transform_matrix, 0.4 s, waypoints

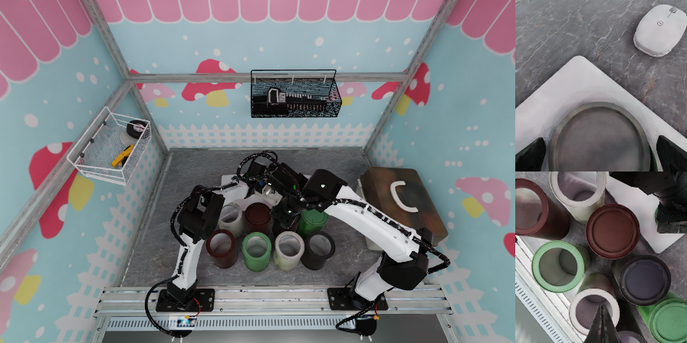R 200 -15 265, 21 30 -93, 82 -57 0, 0. L 469 -11 46, 50 -48 -72, -69 -72 0, 99. Camera -115 47 878, 63 0 -78, -1 -100 0
right matrix: 0.526 0.823 0.213 0.200 0.765 -0.568 0.303 -0.015 0.370 0.004 -0.929 0.265; gripper: 0.000
left matrix: 0.519 -0.691 0.503 0.469 -0.493 -0.723 -0.484 -0.011 0.698 0.003 -0.716 0.046; gripper: 0.099

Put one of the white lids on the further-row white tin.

right matrix: 0.535 0.816 0.217 0.200 0.757 -0.578 0.305 -0.015 0.374 0.001 -0.927 0.266
left matrix: 0.516 -0.689 0.510 0.469 -0.485 -0.725 -0.489 -0.010 0.706 0.005 -0.708 0.047; gripper: 0.094
